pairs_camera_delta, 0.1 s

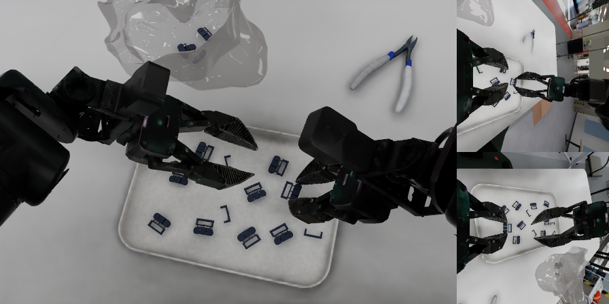R 98 56 844, -47 12 87, 38 -87 32, 27. L 28 12 830, 88 29 39, -14 92 -37, 36. Camera 852, -7 -37 -92

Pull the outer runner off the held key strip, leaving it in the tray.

R: position x=+0 y=-2 z=-2 rotation rx=-0.1 ry=-0.5 rz=-1.4 grip=-11 | L: position x=+5 y=+10 z=+6 rotation rx=+0.1 ry=+1.2 rz=+2.1 grip=+1
